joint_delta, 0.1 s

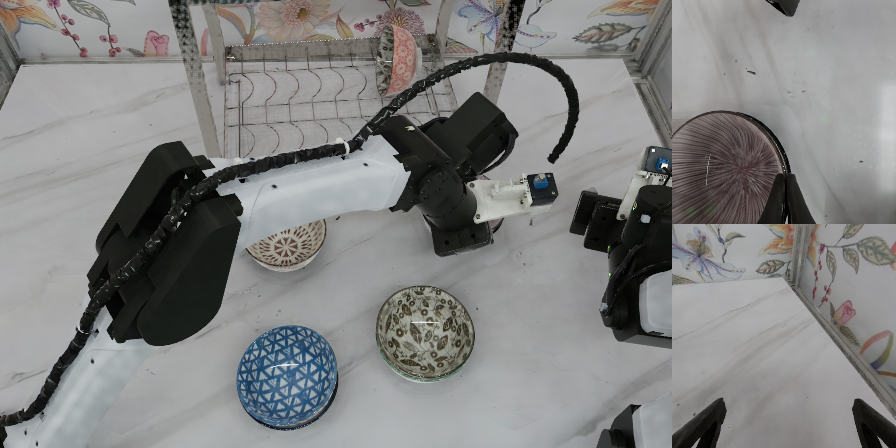R joints -10 91 15 55 11 0, 355 -403 81, 86 -36 -35, -35 -93 9, 93. L joints -56 135 115 -39 5 31, 310 -189 80, 22 -48 -85, -98 -7 -21, 5. Camera -123 -3 708, 58 -1 -81, -1 -100 0

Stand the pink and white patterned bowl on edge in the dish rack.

L500498508491502499495
